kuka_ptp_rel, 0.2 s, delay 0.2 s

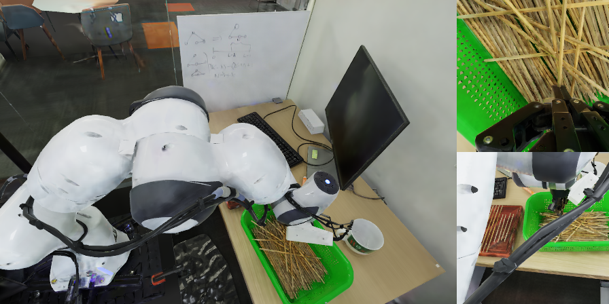R joints -26 44 18 -108 -15 149 -67, 624 -82 81, 2 7 -100, -91 42 1, 3. Camera 249 -327 875, 25 62 -74, 95 -31 6

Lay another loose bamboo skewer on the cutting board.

PTP_REL {A1 -0.04, A2 -3.11, A3 0.40, A4 -1.25, A5 0.97, A6 -1.56, A7 1.97}
GRIP(0.0)
